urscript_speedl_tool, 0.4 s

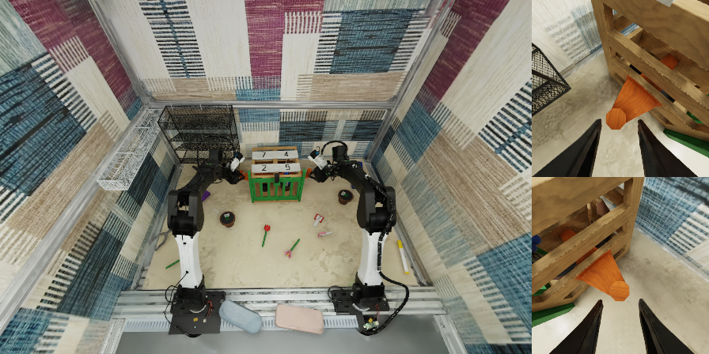R 225 791 673, -51 71 49, 70 1 72, 47. L -155 792 670, 51 71 49, 71 -2 -71, 47. Camera 897, -2 77 64, 100 2 0

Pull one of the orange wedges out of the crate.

speedl(in_tool([0.000, -0.002, 0.022, 0.00, 0.00, 0.00]), a=5) # right
rq_move(127) # right
speedl(in_tool([-0.001, 0.000, 0.022, 0.00, 0.01, 0.00]), a=5) # left
rq_move(128) # left
